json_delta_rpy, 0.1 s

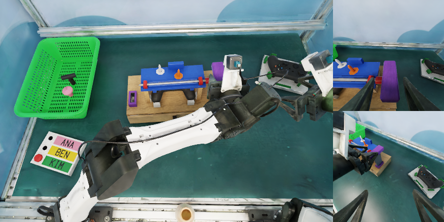R 306 -292 242, 64 51 -58, 62 -79 0, 91. L 382 -126 204, 95 9 -28, 9 -100 -1, 58. Camera 2 6 708, 47 5 -88, 2 -100 -5

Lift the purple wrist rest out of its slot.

{"left": {"position": {"x": 1.8, "y": -0.2, "z": -2.0}}}
